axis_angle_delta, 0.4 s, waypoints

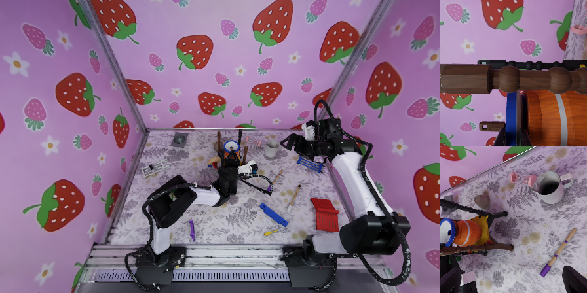R 373 -250 279, 60 39 -69, -4 -85 -52, 93. L 395 -3 204, 99 -11 0, 0 0 -100, 12. Camera -124 55 882, 64 0 -77, 0 -100 -1

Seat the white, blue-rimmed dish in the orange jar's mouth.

right position: 0.0 0.0 0.0; gripper: 9.4
left position: -0.1 0.1 -0.3; rotation: 0.78 0.60 -0.18 0.2; gripper: 2.5
